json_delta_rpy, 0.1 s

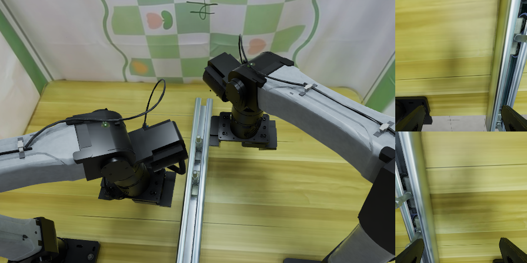R 254 -101 126, 6 -2 -100, -1 -100 2, 91. L 120 98 131, 5 1 -100, -4 -100 -1, 92. Camera -52 -44 695, 50 7 -86, 9 -100 -3

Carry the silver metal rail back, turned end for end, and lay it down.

{"right": {"position": {"x": 9.4, "y": 5.1, "z": 0.5}, "rotation": {"roll": 0.1, "pitch": -0.1, "yaw": 0.0}, "grip": 1.00}, "left": {"position": {"x": -9.0, "y": -4.6, "z": 0.6}, "rotation": {"roll": 0.3, "pitch": 0.1, "yaw": 0.2}, "grip": 1.00}}
